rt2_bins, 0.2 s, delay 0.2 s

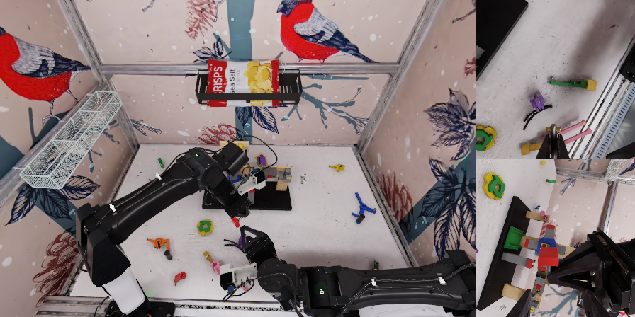R 154 -8 225, 83 50 -25, 14 25 96, 45. L 229 -1 211, -1 -44 -90, -81 -53 26, 5. Camera -120 -6 802, 70 4 -72, 3 -100 -2

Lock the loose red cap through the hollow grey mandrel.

0 128 128 128 128 128 128 132 128 128 128 128 128 128 255
